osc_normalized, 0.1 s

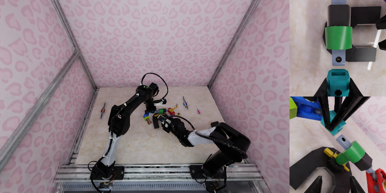R 324 -68 85, 81 41 -41, 58 -64 50, 42. L 387 13 111, 6 -23 -97, -99 -15 -2, 30. Camera -133 67 872, 66 0 -75, -1 -100 -1

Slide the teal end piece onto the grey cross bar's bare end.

[0.000, 0.000, 0.000, 0.000, 0.000, 0.000, 0.12, 0.003, -0.013, -0.001, -0.008, 0.003, 0.002, 1.00]
